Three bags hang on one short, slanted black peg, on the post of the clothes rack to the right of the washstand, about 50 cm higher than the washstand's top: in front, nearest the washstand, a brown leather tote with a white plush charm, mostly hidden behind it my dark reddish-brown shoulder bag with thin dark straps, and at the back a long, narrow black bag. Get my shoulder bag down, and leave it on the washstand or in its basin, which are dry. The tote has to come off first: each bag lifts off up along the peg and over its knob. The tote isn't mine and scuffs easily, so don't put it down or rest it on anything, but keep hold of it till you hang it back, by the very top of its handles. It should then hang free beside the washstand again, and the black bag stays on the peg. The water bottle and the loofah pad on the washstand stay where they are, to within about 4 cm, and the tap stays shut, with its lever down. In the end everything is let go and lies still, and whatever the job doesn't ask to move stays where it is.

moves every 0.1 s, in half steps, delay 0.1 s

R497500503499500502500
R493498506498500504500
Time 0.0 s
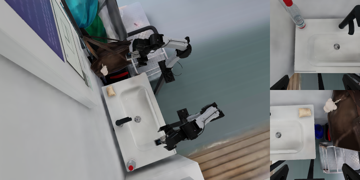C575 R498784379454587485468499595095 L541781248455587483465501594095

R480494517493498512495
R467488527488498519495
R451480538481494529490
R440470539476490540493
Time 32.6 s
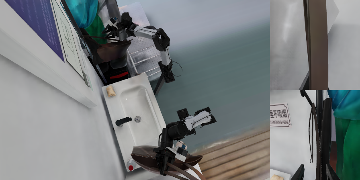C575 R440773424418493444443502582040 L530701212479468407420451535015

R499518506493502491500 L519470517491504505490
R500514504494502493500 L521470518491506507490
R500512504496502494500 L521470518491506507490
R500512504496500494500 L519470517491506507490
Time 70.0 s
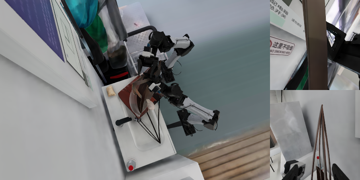C575 R510707324474486404404518523060 L509728336418469548557448563015

R515498500500492496500 L503484493505498504490
R515498500500492496500 L503484493504498506490
R516498498500492496500 L503484493504498506490
R516498498498492495500 L502484494504498506490
R515498500498492495500 L502486494504498506490
R515498500500492496500 L503484493504498506490
R516498498500492496500 L505484493504498506490
R515498500500492496500 L505484493504498506490
R515498500498492495500 L503484493504498506490
R513496495498492495500 L503484493504498506490
R512496492498492495500 L505484493504498506490
R506492476498492495500 L505484493504498506490
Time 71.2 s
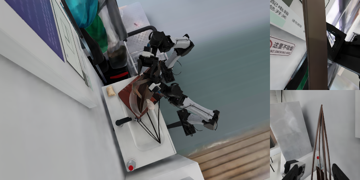C575 R510707324474486404404518523060 L509728336418469548557448563015

R496488464498492495500 L503484493504498506490
R489484454496492494500 L505484493504498506490
R486486457496494494500 L505484493504498506490
R489486465496496494500 L505484493504498506490
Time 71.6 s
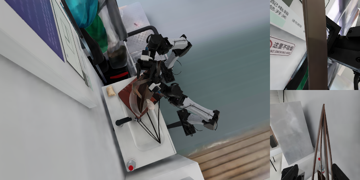C575 R508706318477486404404519520060 L509728336418469548557448563015

R496486479497496497500 L503484493504498506490
R503484484496496498500 L503484493504498506490
R506486487497496497500 L504484495504498506490
R505486483497494497500 L504486495505498504490
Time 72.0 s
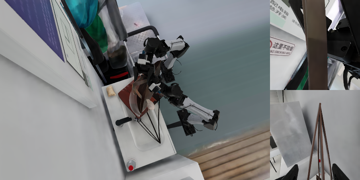C575 R505705313477485404404519520060 L509728336418468548557448563015

R503490484497494497500 L502486494505498504490
R501494483498494495500 L504486495
R504496486498496495500 L504486495
R507490490497496497500 L504486495
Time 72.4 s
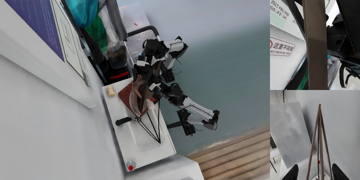C575 R504705311478485404404519519060 L509728336418468547557448563015

R508488491497496497500 L504486495
R509488493497494497500 L504486495
R509492495498494495500 L503488497
R508496497498494495500 L503490497
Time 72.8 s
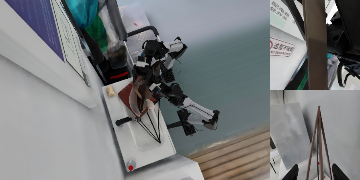C575 R504704310478484404404519519060 L509727336418467547557448563015

R508498497500494496500 L503492497
R508498497500494496460 L503492497
R508498497500494496460 L503492499
R510498498499494493460 L503492499
